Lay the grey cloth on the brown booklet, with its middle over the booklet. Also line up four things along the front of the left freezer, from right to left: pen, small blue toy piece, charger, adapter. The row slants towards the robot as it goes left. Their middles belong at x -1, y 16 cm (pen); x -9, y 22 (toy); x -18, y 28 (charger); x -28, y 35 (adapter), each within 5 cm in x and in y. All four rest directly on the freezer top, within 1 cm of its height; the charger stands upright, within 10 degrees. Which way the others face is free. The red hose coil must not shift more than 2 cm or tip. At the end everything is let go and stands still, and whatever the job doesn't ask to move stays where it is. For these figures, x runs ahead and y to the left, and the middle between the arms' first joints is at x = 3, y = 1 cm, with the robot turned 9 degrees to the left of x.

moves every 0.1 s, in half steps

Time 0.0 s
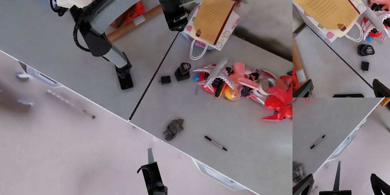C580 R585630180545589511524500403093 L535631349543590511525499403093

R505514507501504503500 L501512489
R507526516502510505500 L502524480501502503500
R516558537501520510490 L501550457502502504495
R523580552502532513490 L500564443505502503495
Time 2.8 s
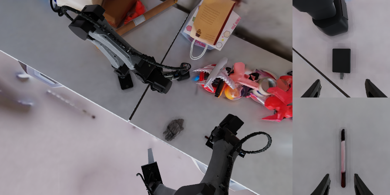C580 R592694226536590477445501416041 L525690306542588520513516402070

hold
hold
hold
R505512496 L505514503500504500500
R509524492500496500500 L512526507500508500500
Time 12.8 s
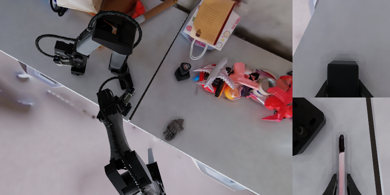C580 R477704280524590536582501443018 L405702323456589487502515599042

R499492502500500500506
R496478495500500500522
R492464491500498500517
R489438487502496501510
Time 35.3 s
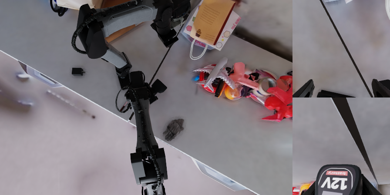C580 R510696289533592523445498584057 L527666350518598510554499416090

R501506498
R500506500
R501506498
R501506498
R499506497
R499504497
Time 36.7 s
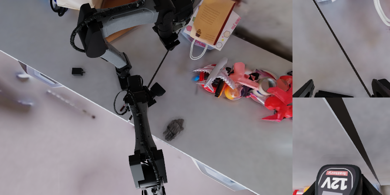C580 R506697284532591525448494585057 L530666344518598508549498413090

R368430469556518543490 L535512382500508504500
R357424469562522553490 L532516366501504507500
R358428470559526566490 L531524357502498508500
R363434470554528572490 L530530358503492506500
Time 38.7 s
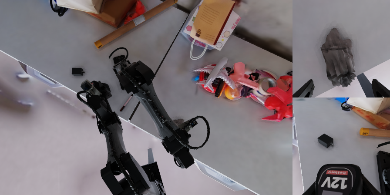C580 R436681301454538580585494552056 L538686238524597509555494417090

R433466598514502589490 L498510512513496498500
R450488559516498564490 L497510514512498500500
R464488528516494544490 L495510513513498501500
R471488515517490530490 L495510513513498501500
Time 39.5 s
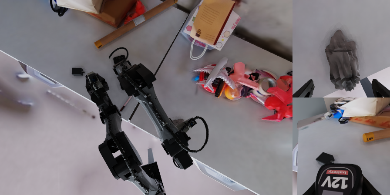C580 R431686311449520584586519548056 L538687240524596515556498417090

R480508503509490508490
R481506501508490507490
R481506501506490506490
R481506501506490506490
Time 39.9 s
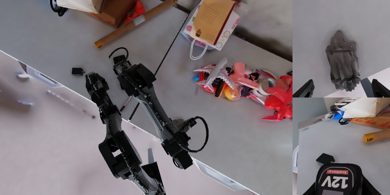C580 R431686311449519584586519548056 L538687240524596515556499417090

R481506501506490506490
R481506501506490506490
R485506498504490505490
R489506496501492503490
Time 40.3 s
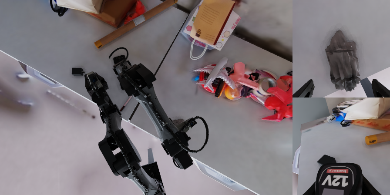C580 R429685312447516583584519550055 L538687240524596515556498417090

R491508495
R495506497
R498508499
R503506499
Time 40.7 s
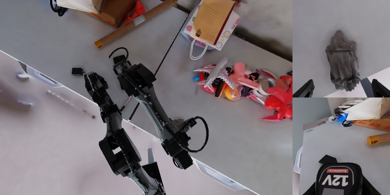C580 R429685312445515582583520552055 L538687240524596515556498417090

R501506498
R503506499
R503506499
R503506499
R501506498
R501506498
R503506499
R503506499
R503506499
R503506499
R503506499
R503506499
R501506498
R500506500498500499516 L503516502500496500500
R500504500498500499516 L507534504500492500500
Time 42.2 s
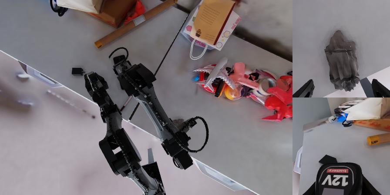C580 R429686312445516582583521552062 L538687239525596514556497417090

R502502501498500499526 L513560510500488500500
R500492500503500499512 L513584517502486504500
R508478491505500498506 L513588521504486505500
R514468480507500499500 L512576519502488504500
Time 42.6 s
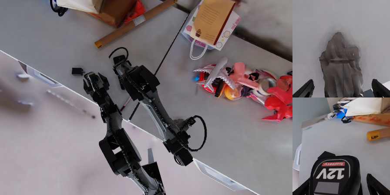C580 R430690310445520581583522551081 L540696241524596515560498420090

R529444457507500499500 L508556514502492501500
R537402443514500503500 L504544509500494500500
R551362423515500502500 L503540511501494503500
R559348409514500499500 L501540514502494504500
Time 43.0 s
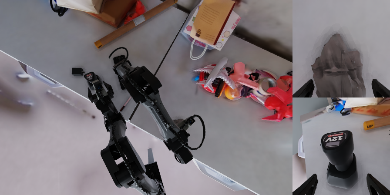C580 R437687298446527580584522549081 L542699241525596514561495421090

R567368391506498490500 L500534516504494505500
R574398381496498479500 L496530516504494505500
R576428378487498470500 L494526515504496505500
R578452374481496464500 L491526516504496505500
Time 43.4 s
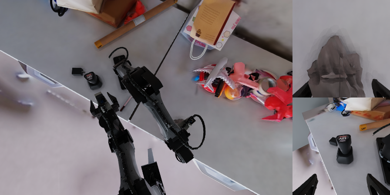C580 R448671279448534578585519549081 L543700241525596513561495421090

R577470376476496461500 L491526516506496506500
R579486377473496459500 L491524516506496506500
R579496377471494458500 L492518514504496505500
R581502374469494457500 L494512510
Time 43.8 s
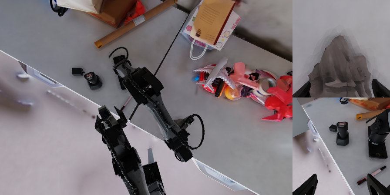C580 R459664261453551572587512548081 L542703242524596516562497422090

R581506374468492459500 L497506505502498501495
R581506374468492459500 L499502502500500500495
R572504385471492463500 L500500500500500500492
R563494400476492466500 L500500500500500500492
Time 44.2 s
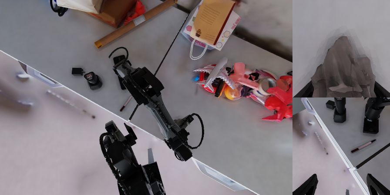C580 R471665243461569561587506548081 L541704243523596516563498422082

R546486427485492473500 L501498498500500500492
R532484447491492479500 L501498498500500500492
R518486469498492487500 L500498500500500500492
R508482486504492493500 L501498498500500500492
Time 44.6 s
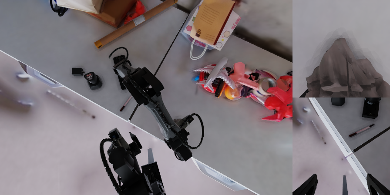C580 R476666234468579553587503549081 L541704243523596516563498422071

R500476496509492496500 L501498498500500500492
R496472502513492498500 L501498498500500500492
R494468506513494501500 L501498498500500500492
R493466508513494501500 L501496498500500500492
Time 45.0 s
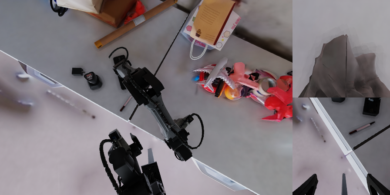C580 R476666233468579552587502550081 L541704243523596516563498422068

R495470509513494501500 L501496498500500500495
R497480505509496500500 L500496500500500500506
R498494503
R498498503
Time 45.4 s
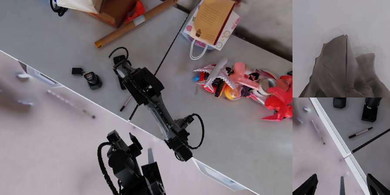C580 R476663234467577555586500551081 L542704242523596516563498422068

hold
hold
hold
hold
hold
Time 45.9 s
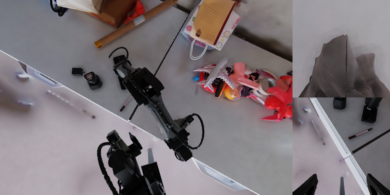C580 R476663234467576555586500552081 L541704243523596516563498422068

hold
hold
L500482500
L500466500
L511428513
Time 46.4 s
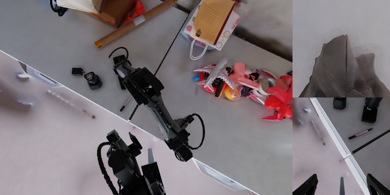C580 R476663234467576555586500552081 L541702243522596517563499422068

L521394528498498496500
L542372568498494496500
L558356597495492493500
L564362626498490492500
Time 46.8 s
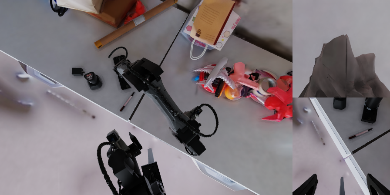C580 R476663234467576555586500552081 L549687253522596517569497427068

L562376641499492493500
L551390644502494492500
L546396646505496491500
L542400648506496490500
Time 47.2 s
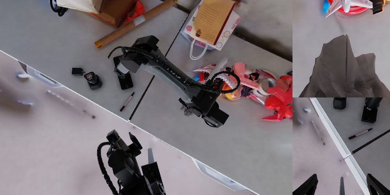C580 R476663234467576555586500552081 L559672277522596519576495435068

L543402651507496488500
L551404653508496486500
L554408655509496484500
L558416657512498484500
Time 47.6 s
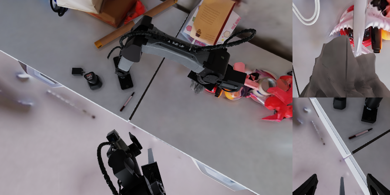C580 R476663234467576555586500552081 L567660303523595522582494443068

L560424658516498484500
L561432659518498485500
L566444659520498486500
L566466664522498490500
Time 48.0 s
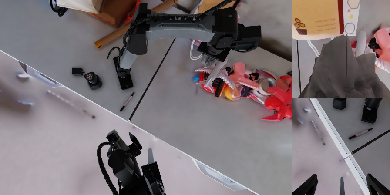C580 R476663234467576555586500552081 L576650330528592529586490450068

L565480666522498494500
L556480668523498492500
L553474670524498491500
L539476667524500491500
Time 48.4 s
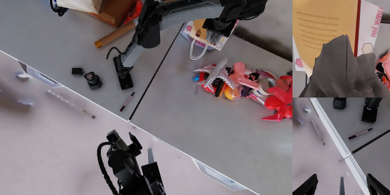C580 R476663234467576555586500552081 L582650357525589537589493456068

L534478662523500492500
L528492629521502496500
L526504600517504498500
L522516558513506501500
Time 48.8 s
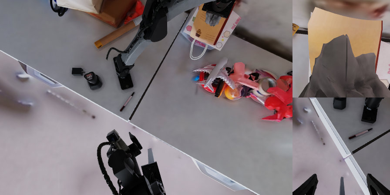C580 R476663234467576555586500552081 L582651378522588542591497459068

L523516536512506500500
L525512521509506496500
L523514516508504498500
L522516510508504498500
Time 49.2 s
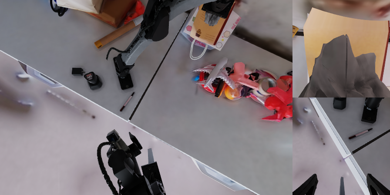C580 R476663234467576555586500552081 L583654380521588542591498458068

L521514512508504498500
L519510511506504497500
L518506508506504497500
L518502508506504497500
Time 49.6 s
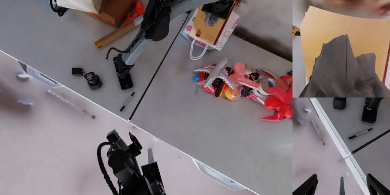C580 R476663234467576555586500552081 L583655380521588542590499457068

L518502508506504497500
L518502508506504497500
L518502508507504495500
L516502509506502497500
L512500507506502497500
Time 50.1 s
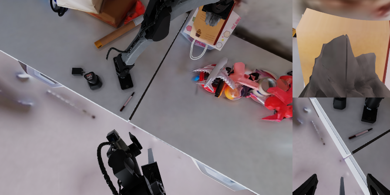C580 R476663234467576555586500552081 L585656380522587543590499456068

L509498505
L506498506
L502498504
hold
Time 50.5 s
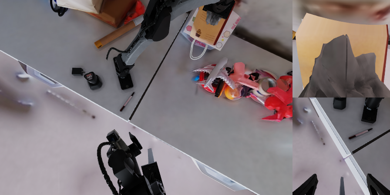C580 R476663234467576555586500552081 L586656381523586545590499456068

hold
hold
hold
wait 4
L498498499497500501515
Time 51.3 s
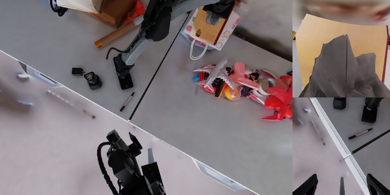C580 R476663234467576555586500552081 L586656382523586545590499456071

L498498499497500501515
L499496497497500501520
L500494496498500499511
L499480490499502497506
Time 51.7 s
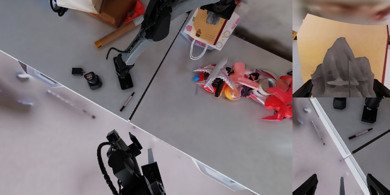C580 R476663234467576555586500552081 L585656382523586545590499456092

L494468483
L487440470501504494500
L483412458503506490500
L473414443505510487500
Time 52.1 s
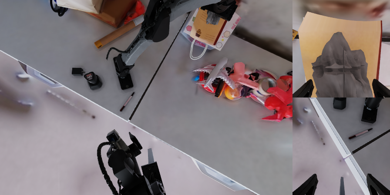C580 R476663234467576555586500552081 L585652378523587544589500454092

L463414435510512483500
L446446417515516478495
L446476405520522472495
L446514396524528470492
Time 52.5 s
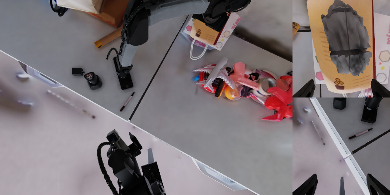C580 R476663234467576555586500552081 L572651362529585545583501445087

L457526397528532463492
L463536403531532458492
L467540405530534455492
L479544408530534451492
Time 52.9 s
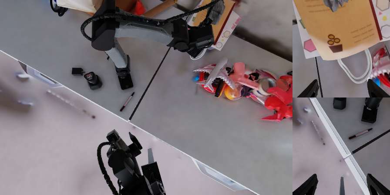C580 R476663234467576555586500552081 L559666342545576546570502428075

L488546408527536449492
L508542413524534449492
L523536419520534449492
L538524425515530449492
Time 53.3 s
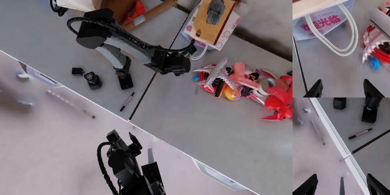C580 R476663234467576555586500552081 L553682327565564542552503415063

L539520428513528450492
L540518430510526455492
L539514432507524456492
L540506438503520458492
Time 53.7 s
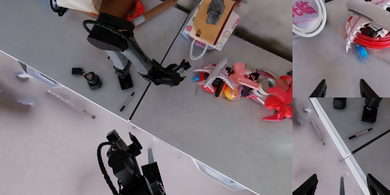C580 R476663234467576555586500552081 L554694316577554534538505408052

L539504439501520457493
L546500448499516461494
L551500455498512462500
L554484473495506465500
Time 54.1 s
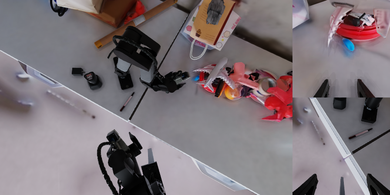C580 R476663234467576555586500552081 L558702309584546529530506405045

L555470485492502470500
L549464491493500475500
L542470494492500482500
L528480495495500488500
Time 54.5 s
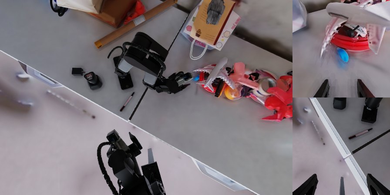C580 R476663234467576555586500552081 L563700308587539529531502405045

L518486496496502491500
L515486495497502494500
L512488495497502494500
L512488495497502494500
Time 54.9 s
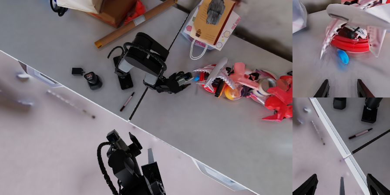C580 R476663234467576555586500552081 L564700308588538529531502405045

L512488495497502494500
L512490495497502494500
L509492496
L505496496
